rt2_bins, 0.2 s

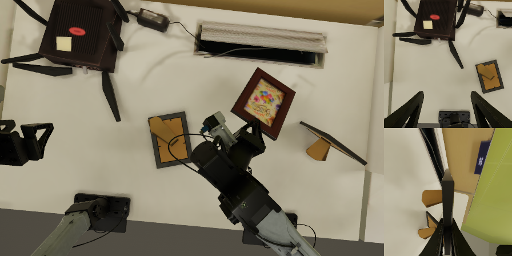R 337 -146 220, 79 -43 -43, 39 -18 90, 13. L 276 360 305, 46 0 -89, 2 -100 1, 79. Camera 298 25 707, 2 -2 -100, 10 -99 2

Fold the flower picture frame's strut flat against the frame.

0 127 130 128 129 127 130 255 128 128 128 127 128 129 33
